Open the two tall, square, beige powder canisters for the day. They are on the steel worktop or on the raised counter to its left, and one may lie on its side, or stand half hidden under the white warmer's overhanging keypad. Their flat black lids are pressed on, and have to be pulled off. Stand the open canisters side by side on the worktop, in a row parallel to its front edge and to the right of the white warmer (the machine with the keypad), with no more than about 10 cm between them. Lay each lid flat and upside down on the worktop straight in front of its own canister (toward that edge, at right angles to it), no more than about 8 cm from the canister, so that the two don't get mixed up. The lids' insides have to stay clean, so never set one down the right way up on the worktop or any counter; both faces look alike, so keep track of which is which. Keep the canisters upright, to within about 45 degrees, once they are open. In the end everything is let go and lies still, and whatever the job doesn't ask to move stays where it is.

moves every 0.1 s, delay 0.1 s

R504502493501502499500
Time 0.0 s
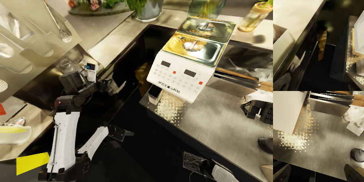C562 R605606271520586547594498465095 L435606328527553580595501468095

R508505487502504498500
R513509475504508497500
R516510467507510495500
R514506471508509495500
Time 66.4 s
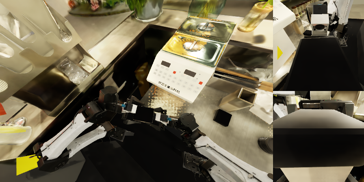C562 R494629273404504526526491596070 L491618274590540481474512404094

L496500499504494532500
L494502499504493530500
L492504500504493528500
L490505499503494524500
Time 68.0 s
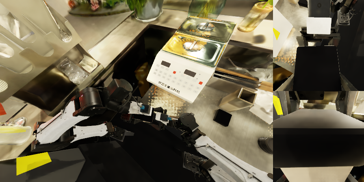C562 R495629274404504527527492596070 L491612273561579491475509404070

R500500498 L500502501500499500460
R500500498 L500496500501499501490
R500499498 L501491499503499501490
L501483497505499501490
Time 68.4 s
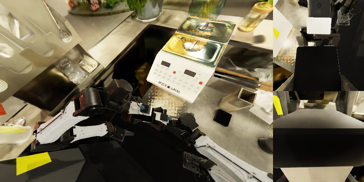C562 R495629274404504527526492596070 L491612272561579492476509403070

L501477497507499500490
R500503500 L501473497507499500490
R501507500497501498490 L501471496507500499490
R501512500496501497490 L501470496507500498490
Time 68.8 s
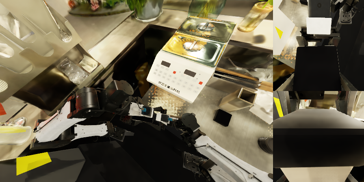C562 R494625273403500526525487596070 L492609271558581497477513404070

R501516499494501496490 L500468495507500497490
R501520500493501495490 L499467495507500496490
R501523500491501494490 L497466495507500495490
R501527501490501494490 L497468497506501493490
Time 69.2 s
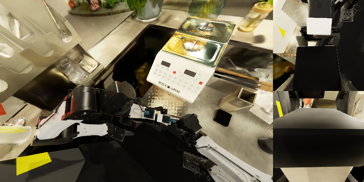C562 R494621273403496525525483595070 L492605270554584501477517404070

R501529501489501493490 L497469498506501492490
R501529501489501493490 L498470499505502491490
R501528501490501494490 L498470499505502490490
R501522501492501496490 L502469498504502488490
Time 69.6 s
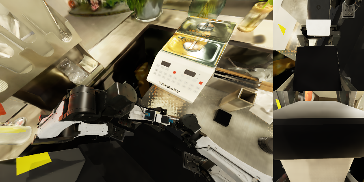C562 R494627272403503525525489596070 L491602270552585504477519404070

R499487502504500503490 L500482498503502493490
R496449505517499511490 L502491498502502496490
R494436506522498515490 L503493499501502497490
R495440505521498514490 L503494499501502497490
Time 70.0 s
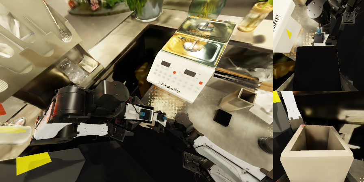C562 R495641272405519526527504596070 L491598269558581506478522405070

R496451503519498512490 L503494499501502498490
R497466500514498509490 L502497499
R498478499510498507490 L501498499
R499485499507499505490 L501501499
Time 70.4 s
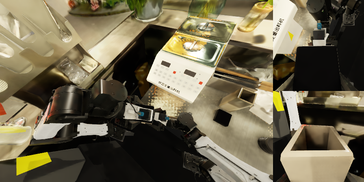C562 R494632273404509526525495597070 L491596269560580506479523405070

R499488500506500504490 L501502499
R500492501504501503490 L501502499
R500495502503501502490 L501502499
hold
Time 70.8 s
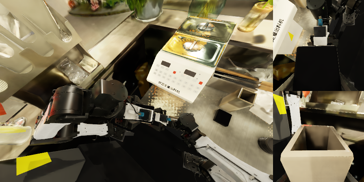C562 R494629272403505525525491597070 L491596269560580506478524405070

R500502501
R500504501
R500505501
R501506502
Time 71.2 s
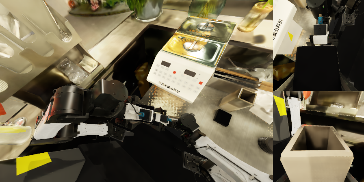C562 R494627273403503525525490596070 L491596269560580506477523405070

R501506502
R500505501
R500505501
R500505500
R500505500
R500504500
R500503500
R501503499
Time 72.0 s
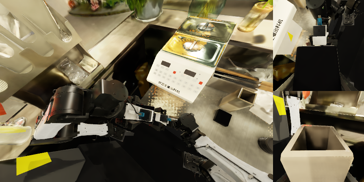C562 R494628273403503526525490596070 L491596269560580505477523405070

R501502499
R500502499
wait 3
R504503502499503499490
R507504504499506499490
R514506507499512498490 L502500500502502498490
